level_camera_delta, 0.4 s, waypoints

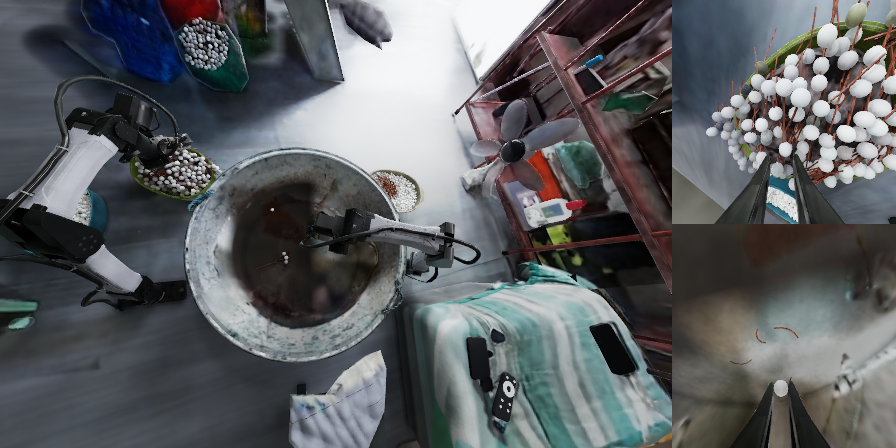R 136 716 123, -1 100 -4, 20 4 98, 12. L -469 682 389, -20 94 28, 52 35 -78, 22. Camera 850, 18 95 26, 98 -19 0

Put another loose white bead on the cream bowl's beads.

R497491502500502500494 L500501500500500500501
